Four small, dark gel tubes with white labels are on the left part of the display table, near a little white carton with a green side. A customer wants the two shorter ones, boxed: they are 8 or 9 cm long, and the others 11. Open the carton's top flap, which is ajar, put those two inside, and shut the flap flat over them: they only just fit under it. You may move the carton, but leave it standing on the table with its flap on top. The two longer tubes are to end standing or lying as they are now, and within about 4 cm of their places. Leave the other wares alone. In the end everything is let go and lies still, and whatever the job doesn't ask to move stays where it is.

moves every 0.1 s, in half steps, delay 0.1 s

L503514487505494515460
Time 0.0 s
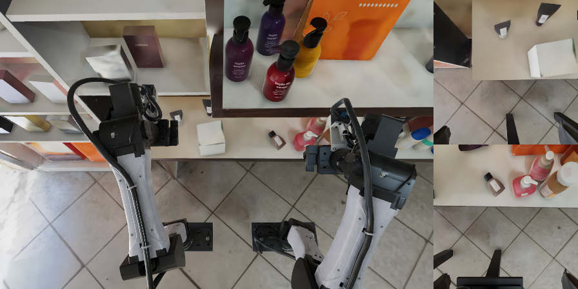C567 R569650306501588547600499500092 L458651325501589546600499499092

L509528474510488531460
L541554463521494541466
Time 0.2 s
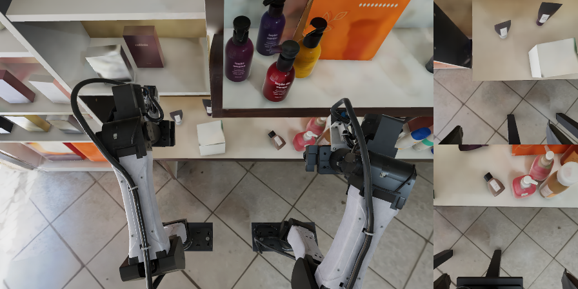C567 R569650306501588547600499500092 L460654325497588547600505497053

L565570460530496545483
L575588466528498545492
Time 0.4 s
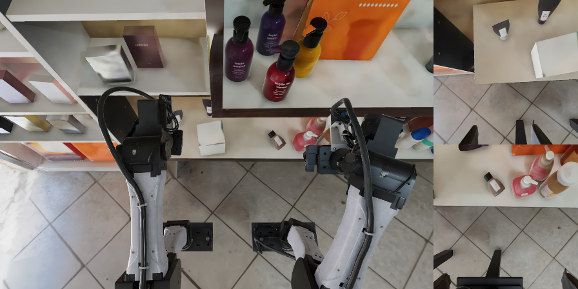C567 R569650306501588547600499500092 L469660321491583555598516491037

L565596479524494546500
L566590501526492548500
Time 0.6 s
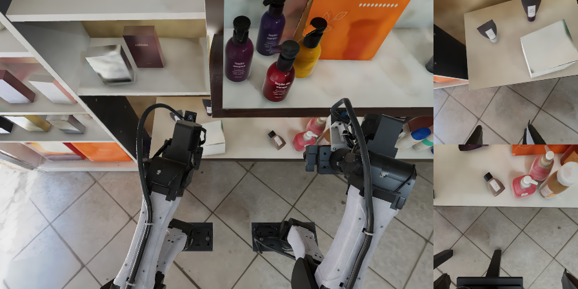C567 R569650306501588547600499500092 L476666319488580559596525486036

L573584518528494549500
L581562545532494547500
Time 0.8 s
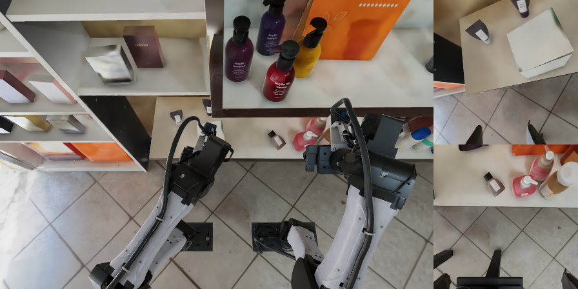C567 R569650306501588547600499500092 L487677319479574565590540483036

L584544560536492546500
L579540576534490546500
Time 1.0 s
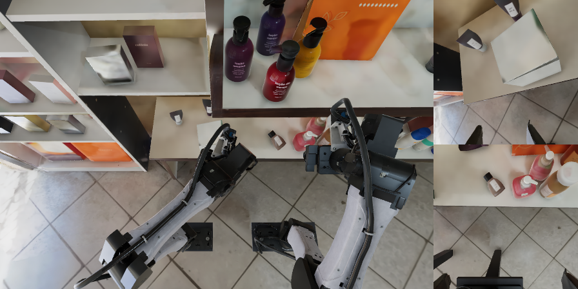C567 R569650306501588547600499500092 L496685324471567568583553483036

L576536582532490547500
L569520586531492543500
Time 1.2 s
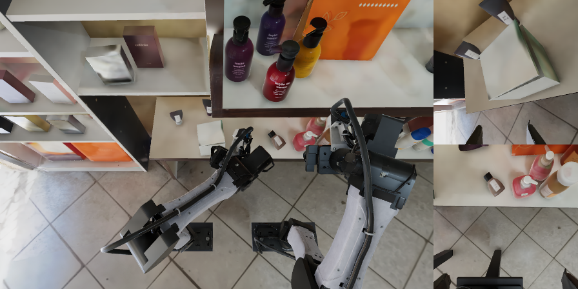C567 R569650306501588547600499500092 L502692330461559570574565486036

L562510581528496539500
L530502567523494532500
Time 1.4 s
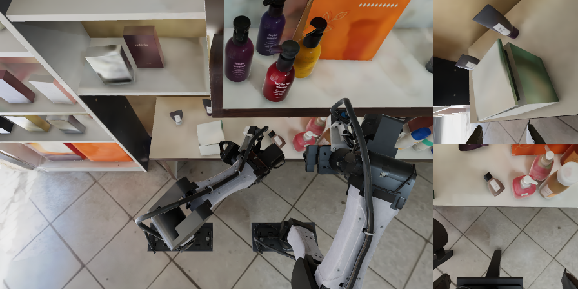C567 R569650306501588547600499500092 L507696336454551573567574490036

L505500556518492527500
L493492538514492518500
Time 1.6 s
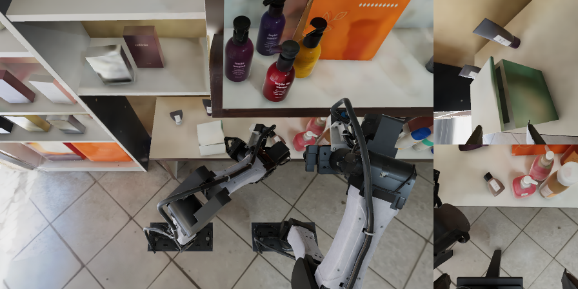C567 R569650306501588547600499500092 L509698340450546574561579492036

L493484526512494510500
L497480517511496504500
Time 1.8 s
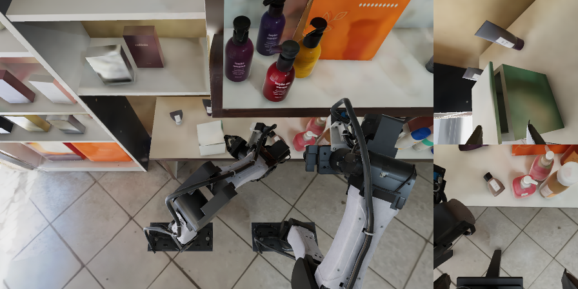C567 R569650306501588547600499500092 L508698341448543574559581494036

L501482514509498502500
L500484512508498500500
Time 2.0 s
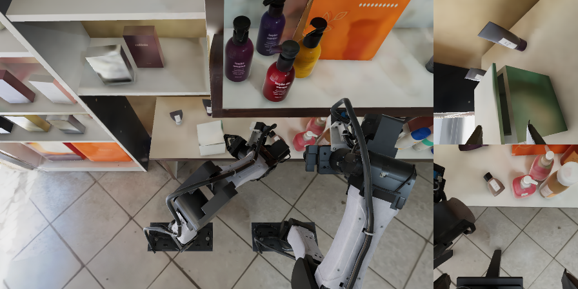C567 R569650306501588547600499500092 L508698341448543574558581495036

L500486512506498501500
L500488510
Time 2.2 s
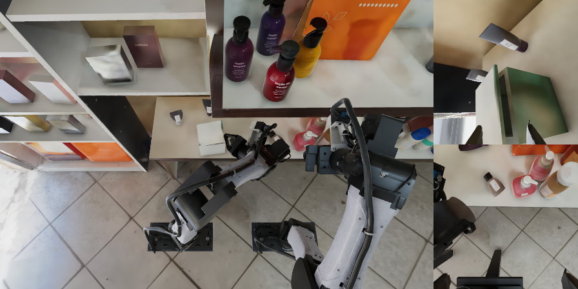C567 R569650306501588547600499500092 L508697342447541574558581496036

L499494506
hold
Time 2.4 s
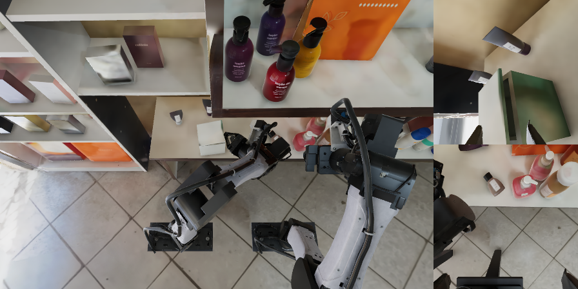C567 R569650306501588547600499500092 L508696343447540575558581497036

hold
hold
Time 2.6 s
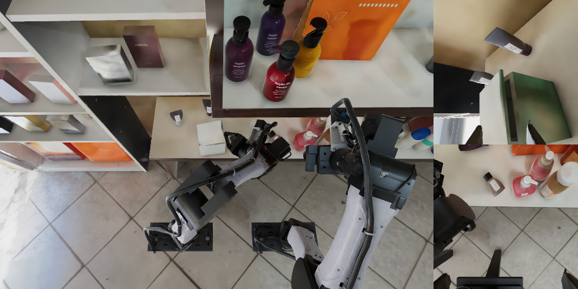C567 R569650306501588547600499500092 L508696343447540575558581498036

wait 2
L473510499499496516500
L447522499498492531500
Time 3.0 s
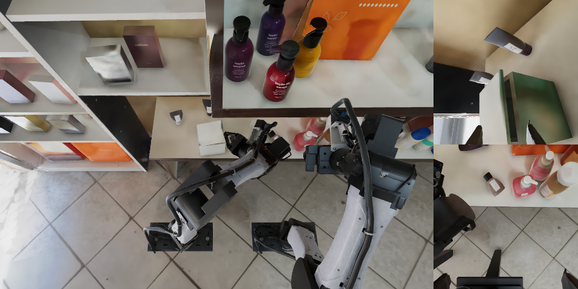C567 R569650306501588547600499500092 L508696343446539574557582498036

L443522499498492531500
L452520495497494527500
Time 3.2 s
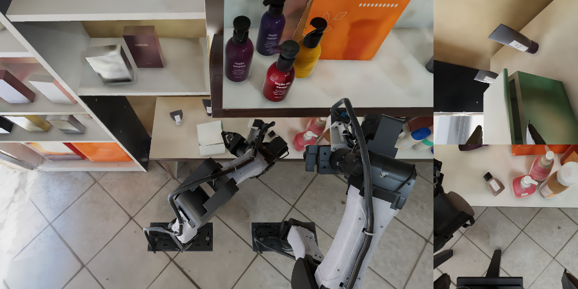C567 R569650306501588547600499500092 L503698344441535573550586500036

L462482492501498506500
L463456487503498487500
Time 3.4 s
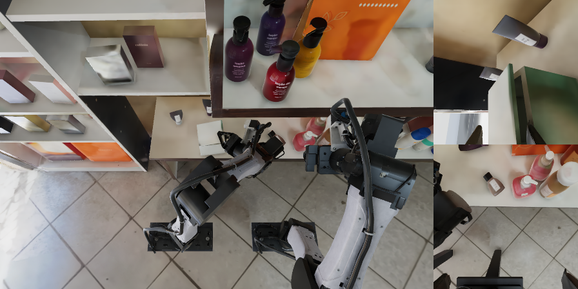C567 R569650306501588547600499500092 L501697345439532573548588501036

L445434483505496474500
L435422483511494463500
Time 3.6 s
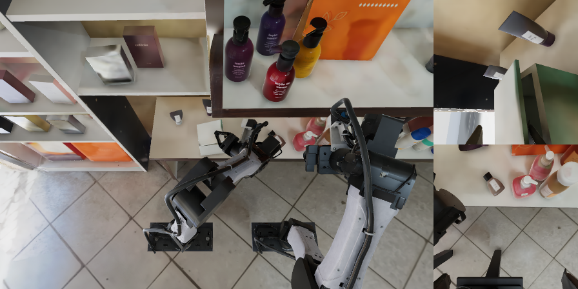C567 R569650306501588547600499500092 L498692344439533572552585504036

L420440480509494463500
L414462477505494466500
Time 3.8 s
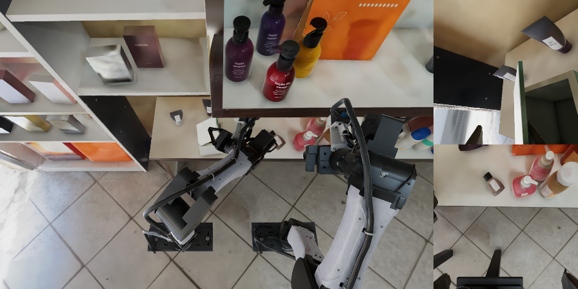C567 R569650306501588547600499500092 L491684344441535573562578512036

L413488475499494474500
L418506476498494478500
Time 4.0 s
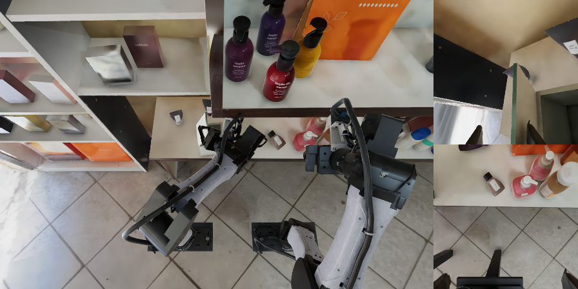C567 R569650306501588547600499500092 L483681343441538571567572518036

L436514485497494486500
L452516494496496493500
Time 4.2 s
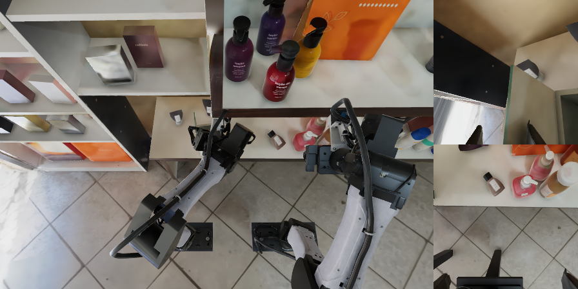C567 R569650306501588547600499500092 L476680342440539570570568522036

L476514495495500495500
L490514490493504497500
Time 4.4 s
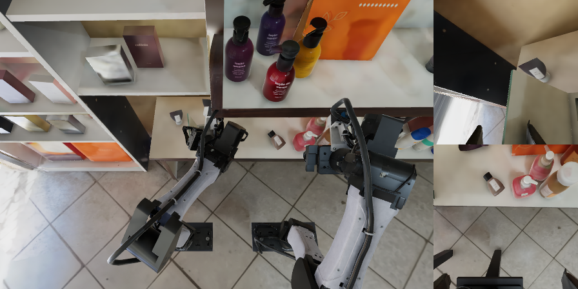C567 R569650306501588547600499500092 L473681343438539568569568524036

L500512488495506497500
L500512488495504497500
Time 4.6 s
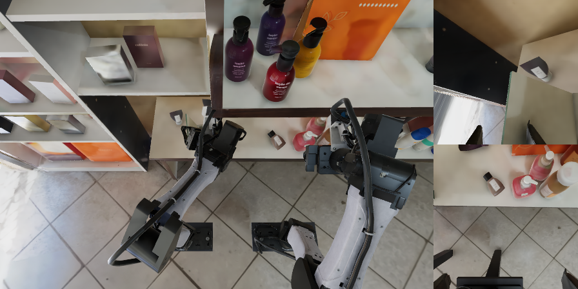C567 R569650306501588547600499500092 L473681343439539568569568523036

L500512490495504497500
L500510490497504496500
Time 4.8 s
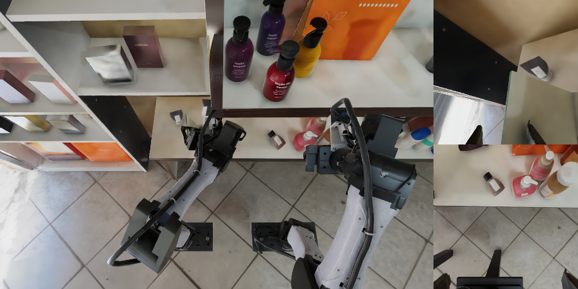C567 R569650306501588547600499500092 L473681343439540568570568523036

L500510490497504496500
L501506494
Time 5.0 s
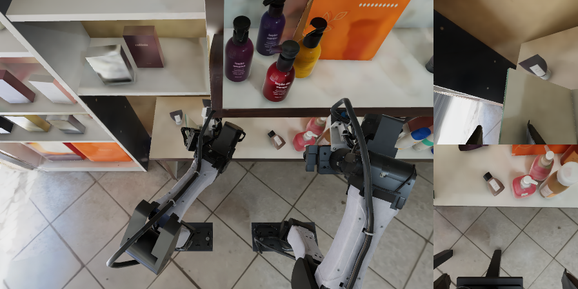C567 R569650306501588547600499500092 L473682342440541569570568522036

hold
hold
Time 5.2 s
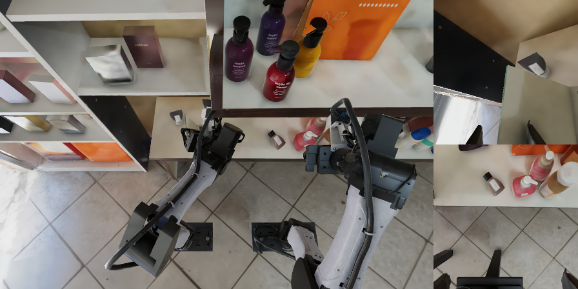C567 R569650306501588547600499500092 L473682341440541569571567521036

hold
hold
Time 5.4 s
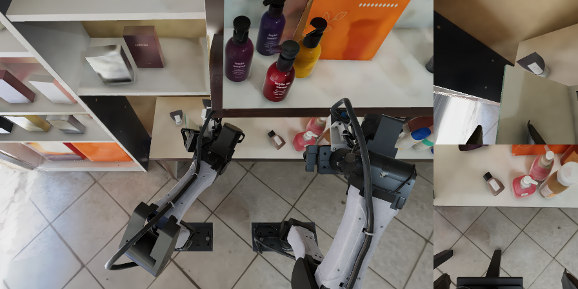C567 R569650306501588547600499500092 L473682341441542569571567521036

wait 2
L524502469496514493500
L549506439491526486500
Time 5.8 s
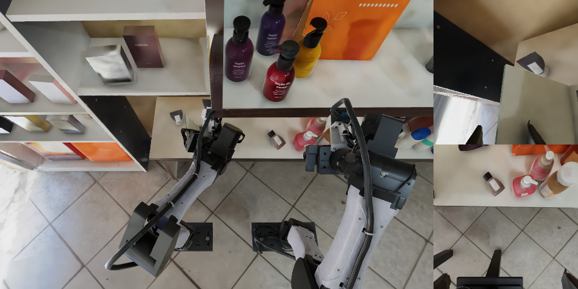C567 R569650306501588547600499500092 L473682340441543569571567519036

L545514430484546473507
L530524439482558461507
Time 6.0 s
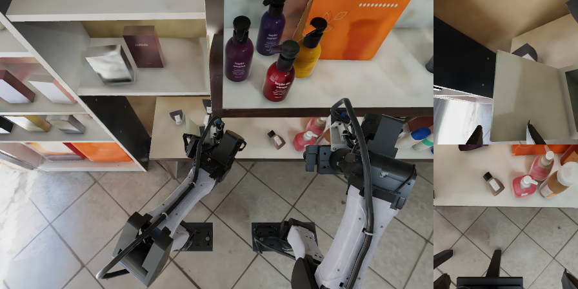C567 R569650306501588547600499500092 L477682333451548573576564509039

L502532471479568459500
L488534502480574461500
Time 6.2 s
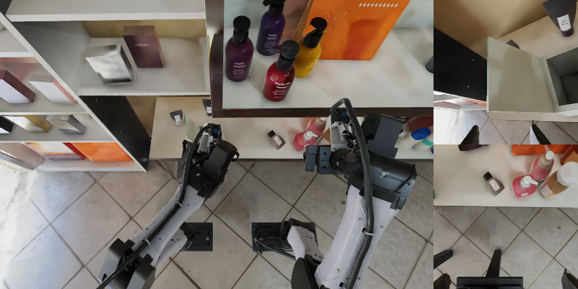C567 R569650306501588547600499500092 L474683329467554578585553500042

L472542544479578469500
L472544571480584471500
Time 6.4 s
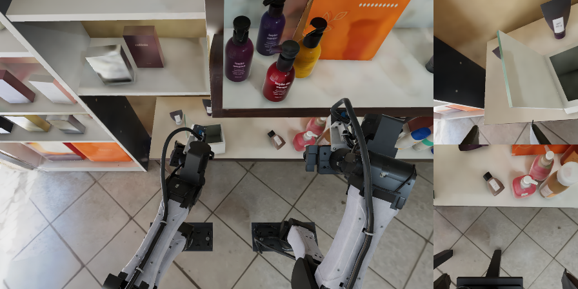C567 R569650306501588547600499500092 L468683331476556579589546494042

L477556588481590469500
L487552599488594462500
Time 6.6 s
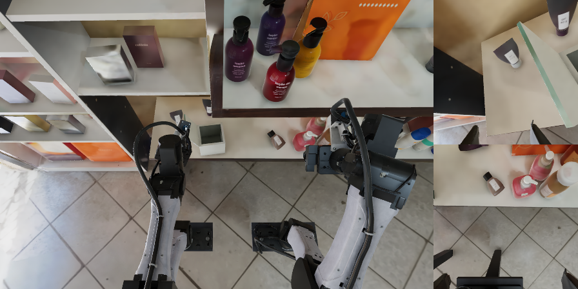C567 R569650306501588547600499500092 L458692338493566575590536476042

L487528617504592458500
L483514628512588457500
